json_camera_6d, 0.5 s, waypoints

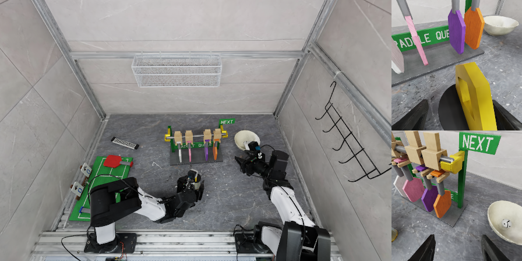R 211 115 843, -54 -37 76, 82 -45 36, 58. L -3 235 877, 37 -44 82, 92 30 -25, 75. Camera 890, 0 -64 -77
{"right": {"position": [0.211, 0.115, 0.843], "rotation": [-0.211, -0.810, -0.546, 0.815, -0.454, 0.359], "gripper": 0.058}, "left": {"position": [-0.003, 0.235, 0.877], "rotation": [0.136, -0.847, -0.514, 0.919, 0.302, -0.253], "gripper": 0.075}}

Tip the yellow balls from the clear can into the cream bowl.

{"right": {"position": [0.211, 0.115, 0.843], "rotation": [-0.211, -0.811, -0.546, 0.815, -0.454, 0.359], "gripper": 0.059}, "left": {"position": [-0.005, 0.235, 0.877], "rotation": [0.135, -0.846, -0.515, 0.921, 0.298, -0.249], "gripper": 0.076}}
